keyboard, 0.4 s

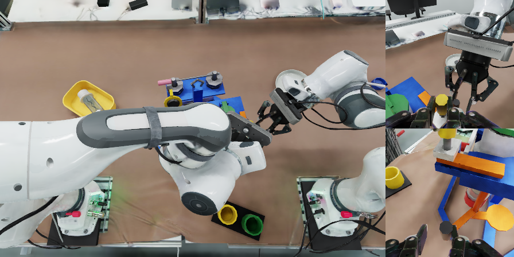R 235 728 252, -56 76 -31, -49 -1 87, 36. L 164 608 221, 47 57 68, 82 1 -57, 16. Camera 934, -2 94 33, 100 2 0

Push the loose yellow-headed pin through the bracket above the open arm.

L> f9 x16
